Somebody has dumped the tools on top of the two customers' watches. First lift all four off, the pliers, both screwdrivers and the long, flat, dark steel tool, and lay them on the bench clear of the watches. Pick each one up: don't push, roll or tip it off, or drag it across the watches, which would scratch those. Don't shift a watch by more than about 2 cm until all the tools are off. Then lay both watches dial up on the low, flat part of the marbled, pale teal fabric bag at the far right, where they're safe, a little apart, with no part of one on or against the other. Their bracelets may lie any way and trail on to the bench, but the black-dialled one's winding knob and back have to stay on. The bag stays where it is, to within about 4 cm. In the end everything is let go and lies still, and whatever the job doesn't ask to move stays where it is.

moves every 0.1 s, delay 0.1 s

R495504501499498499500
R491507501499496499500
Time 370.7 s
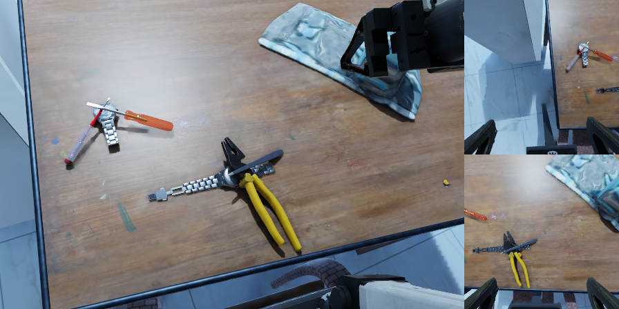C562 R556569321486590542596502528093 L425566284488586549597499525093

R479517503497491497494
R470525505496487495494
R457535508495481493489
R451541512494478491492
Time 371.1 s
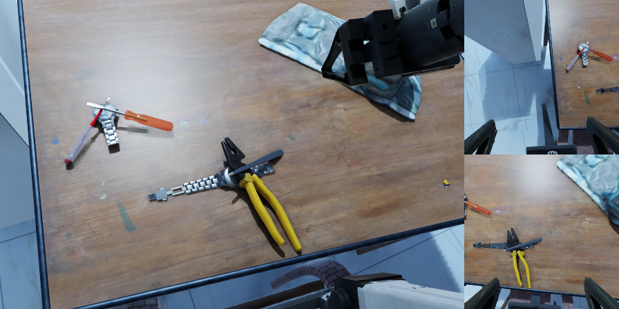C562 R549574321485591537593500537086 L425566284488586549597499525093

R445545513494475490488
R443546515495474490492
R443547514495473490489
R443547514495472490492
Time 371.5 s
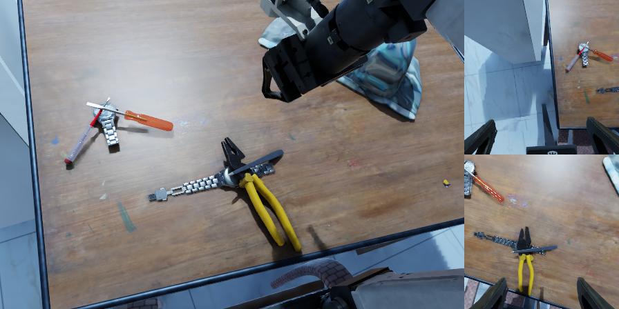C562 R531589324484596524579497561072 L425566284488586549597499525093

R442547513495472490488
R441545513496471490492
R440540514497471491488
R440539514496470492492
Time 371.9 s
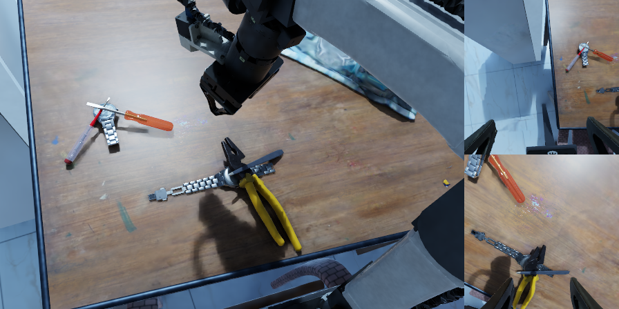C562 R510607328490599511554496584055 L425566284488586549597499525093

R442540513495470491489
R444542510494471490493
R454538504494474490491
R463533499493477490495
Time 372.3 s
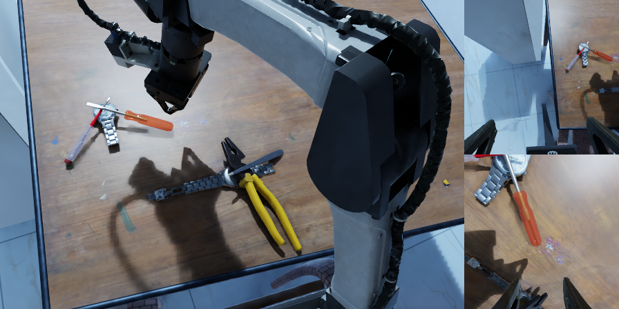C562 R492619334494600507531496595044 L425566284488586549597499525093

R479523495493482491495
R488515494494486492500
R500509491495491493500
R504504490495494494500
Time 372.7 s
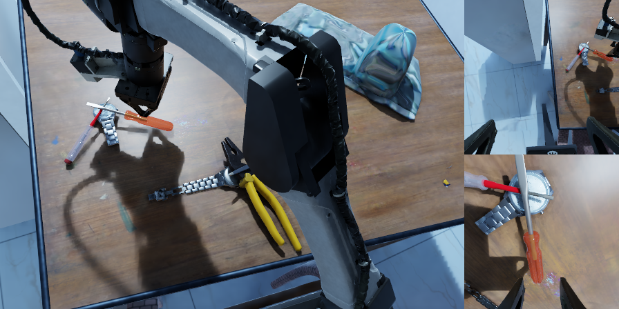C562 R482627337497600503515497599038 L425566284488586549597499525093

R506503489496496495500
R504503491496497496500
R504505491496498496500
R504505491496498496500
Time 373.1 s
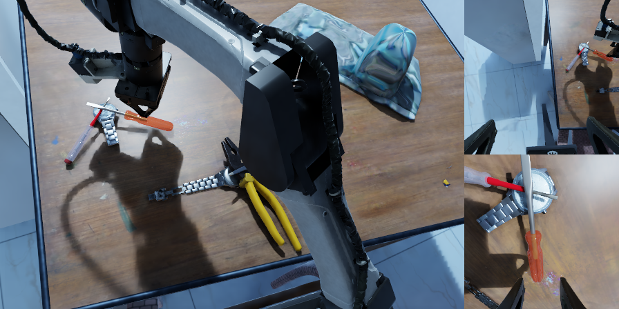C562 R482627336499600502513498599038 L425566284488586549597499525093

R503504492497498497500
R502503495498498498500
R501501497
hold
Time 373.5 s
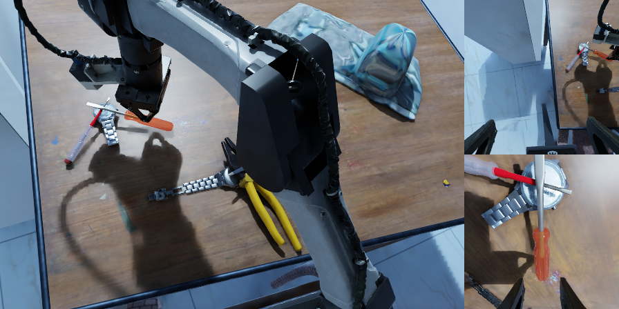C562 R483627334501600500511500599038 L425566284488586549597499525093

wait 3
R500507501
R501513501
R501518501
R501519501
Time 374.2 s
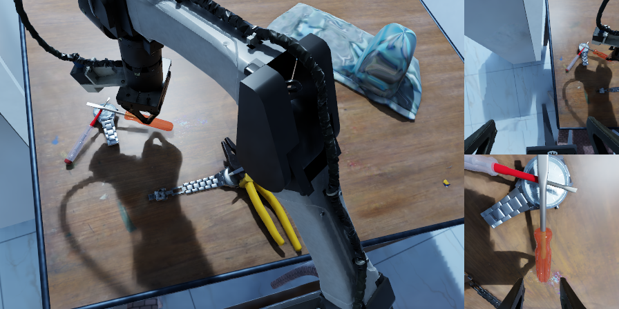C562 R484630333503600498510502599038 L425566284488586549597499525093

R499514503
R498511504
R498509505
R499507504
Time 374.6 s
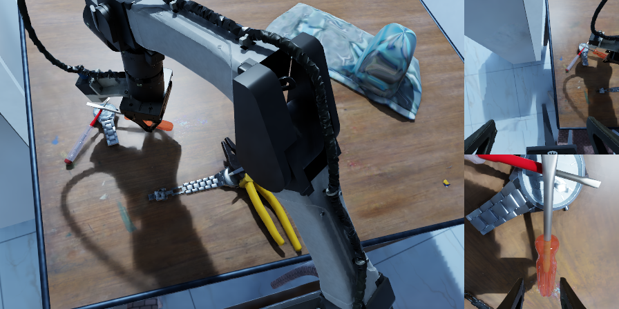C562 R484634333503600498510502599038 L425566284488586549597499525093

R499508504
R500508503
R499506503
R500505503
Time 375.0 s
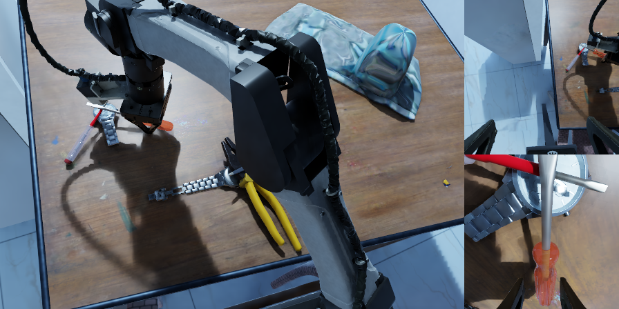C562 R484636334503600498510501599038 L425566284488586549597499525093

R500502503
R500502503
R501501502
R501501502
